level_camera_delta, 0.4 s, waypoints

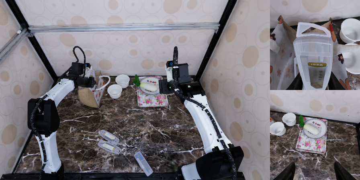R 162 579 532, -12 66 74, 98 -1 18, 71. L -293 735 692, 17 75 64, 98 -7 -19, 42. Camera 882, 0 76 65, 100 0 0

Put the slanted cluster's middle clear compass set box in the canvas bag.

R500500500500500500501 L498499501501500500477
